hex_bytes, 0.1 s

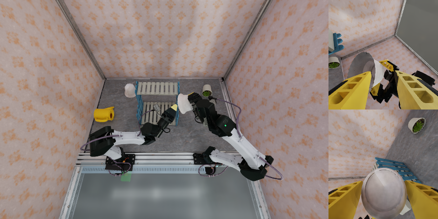R 167 635 411, -17 45 88, 45 83 -33, 85. L 55 624 373, 58 -42 70, -3 -86 -50, 46. Camera 985, 0 87 50, 100 1 0

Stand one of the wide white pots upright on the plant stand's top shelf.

8057F27FF80C80380A34F80080880680080080081A
